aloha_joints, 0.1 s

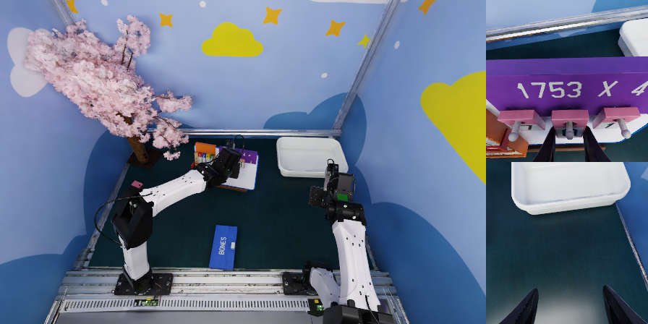R joints -10 54 54 -49 1 1, 264 -356 212, 65 -13 -75, -20 -98 0, 63. L joints -43 109 89 -22 -23 -20, 429 -6 184, 77 -18 -61, -22 -97 0, 27. Camera -135 -51 894, 63 -1 -78, 0 -100 1
[-0.754, 1.911, 1.548, -0.381, -0.405, -0.349, 0.28, -0.170, 0.943, 0.948, -0.857, 0.019, 0.011, 0.65]

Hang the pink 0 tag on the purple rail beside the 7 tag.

[-0.756, 1.914, 1.552, -0.382, -0.406, -0.351, 0.44, -0.170, 0.943, 0.948, -0.857, 0.019, 0.011, 0.66]
